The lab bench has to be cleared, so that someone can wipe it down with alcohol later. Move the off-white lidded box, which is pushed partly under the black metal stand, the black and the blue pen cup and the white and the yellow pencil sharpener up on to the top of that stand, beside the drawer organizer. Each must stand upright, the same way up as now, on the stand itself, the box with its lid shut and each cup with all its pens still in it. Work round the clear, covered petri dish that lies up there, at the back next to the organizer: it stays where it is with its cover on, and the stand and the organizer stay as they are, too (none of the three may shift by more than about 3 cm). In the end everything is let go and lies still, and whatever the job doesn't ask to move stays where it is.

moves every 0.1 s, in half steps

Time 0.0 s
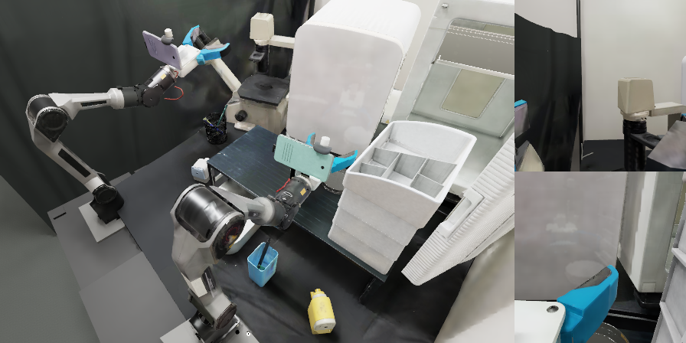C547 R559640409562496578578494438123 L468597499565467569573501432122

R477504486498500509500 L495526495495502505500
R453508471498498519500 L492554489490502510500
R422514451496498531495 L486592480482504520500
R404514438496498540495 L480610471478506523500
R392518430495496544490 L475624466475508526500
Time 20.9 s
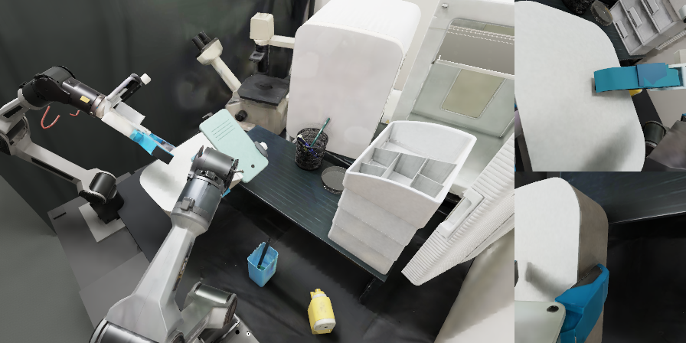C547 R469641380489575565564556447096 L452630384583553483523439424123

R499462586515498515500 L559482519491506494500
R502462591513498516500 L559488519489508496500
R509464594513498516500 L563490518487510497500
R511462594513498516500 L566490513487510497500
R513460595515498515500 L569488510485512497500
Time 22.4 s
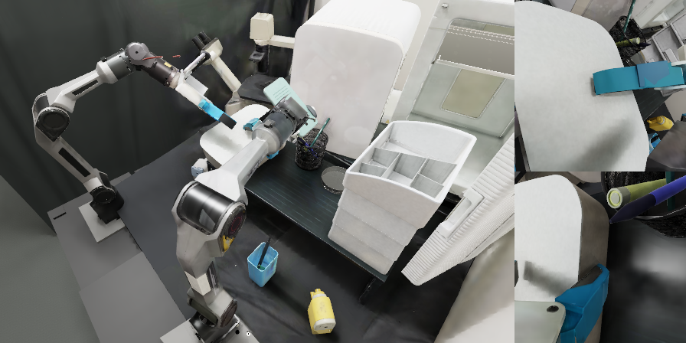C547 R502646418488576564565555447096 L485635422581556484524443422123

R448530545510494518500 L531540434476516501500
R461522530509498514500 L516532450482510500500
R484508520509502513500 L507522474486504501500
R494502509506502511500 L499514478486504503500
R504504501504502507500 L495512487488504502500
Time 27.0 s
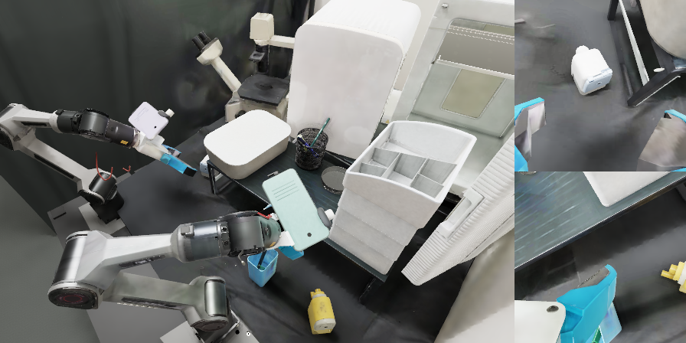C547 R519662347540578547541531414119 L442673422557573538565487425101

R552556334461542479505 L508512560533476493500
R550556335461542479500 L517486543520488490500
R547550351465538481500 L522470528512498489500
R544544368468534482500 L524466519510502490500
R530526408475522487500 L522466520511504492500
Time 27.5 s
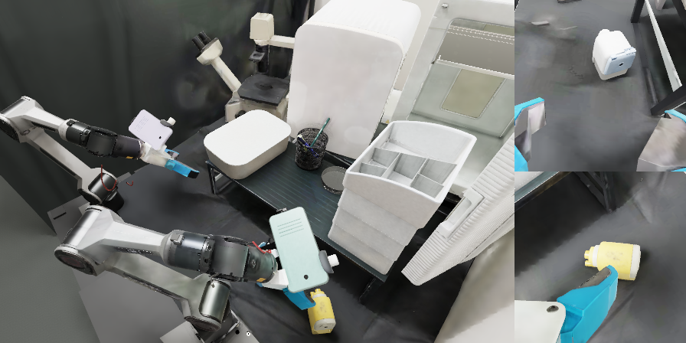C547 R527672324556580523521513403122 L441678426552570548572494431101

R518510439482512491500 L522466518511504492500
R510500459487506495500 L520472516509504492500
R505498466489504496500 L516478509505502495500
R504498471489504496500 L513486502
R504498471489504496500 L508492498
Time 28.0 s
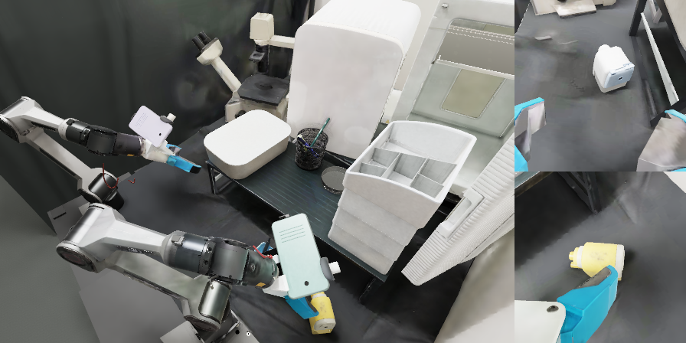C547 R529673319559579516517507402122 L443674429555566551572495430101

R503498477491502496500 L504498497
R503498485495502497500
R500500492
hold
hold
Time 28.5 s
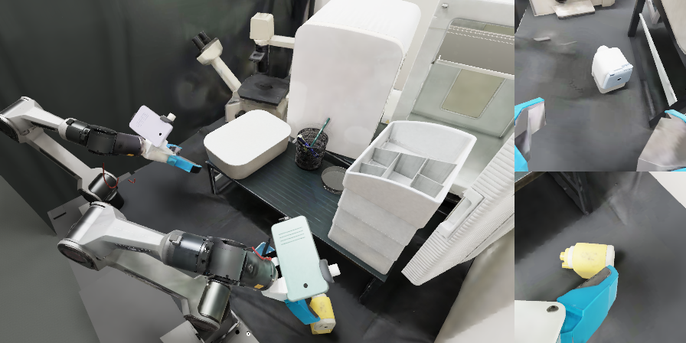C547 R529673316560579513516504401122 L443674429555566551571494430101

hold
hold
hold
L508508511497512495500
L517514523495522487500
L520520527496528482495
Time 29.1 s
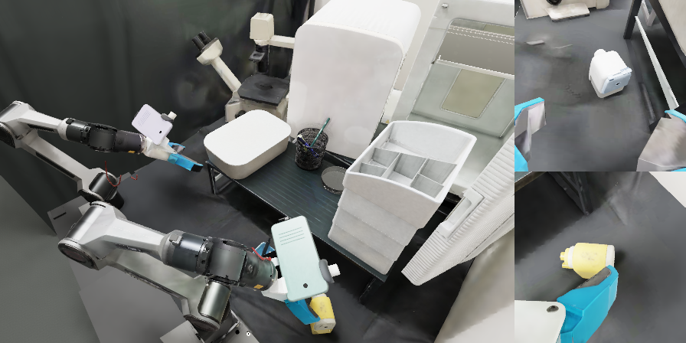C547 R529673316560579513516504401122 L445675432561564547567491426100

L521522522498530480495
L526524515501528477494
L533522512505526474500
L535520509509520474495
L537514511511514473500
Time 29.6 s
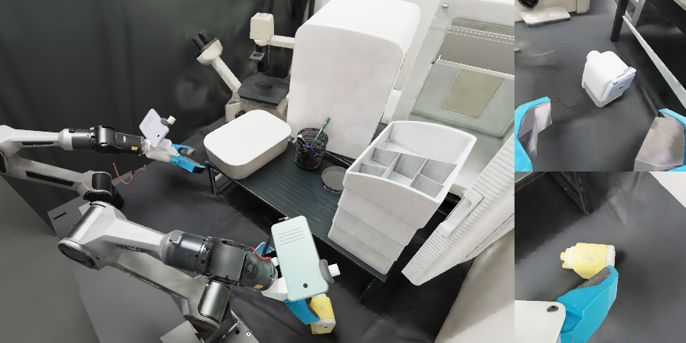C547 R529673316560579513516504401122 L449682436574557537553485416092

L535510511511506473500
L531510512512502477500
L528510508510502480495
L518504507510494488495
L515502511512488489500
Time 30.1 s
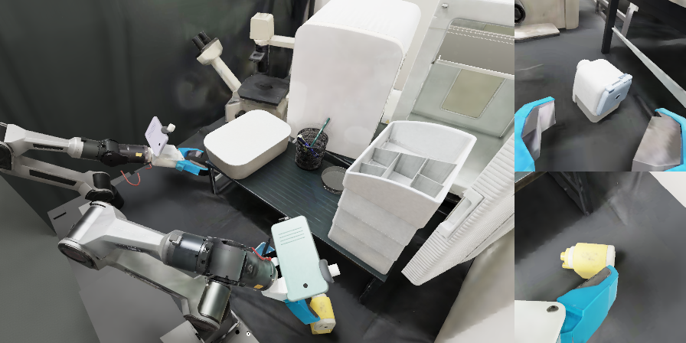C547 R529673316560579513516504401122 L455685437583543536546485412086

L513506512515482493500
L510506520519476494500
L498506531522466499500
L492502530522464499500
L491496524523460501500
